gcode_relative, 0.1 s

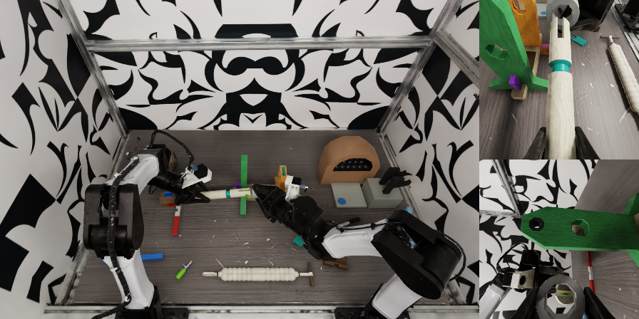R 324 8 172, 71 69 -12, -1 -16 -99, 43. L 331 166 138, -4 -82 -58, -100 2 5, 26. Camera -126 59 882, 63 0 -78, 0 -100 0

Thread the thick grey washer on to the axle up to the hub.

T1 G91 G1 X0.0 Y0.3 Z-0.4 A0.0 B0.0 C0.0 S30.4
T2 G91 G1 X0.0 Y0.0 Z0.0 A0.0 B0.0 C0.0 S12.3
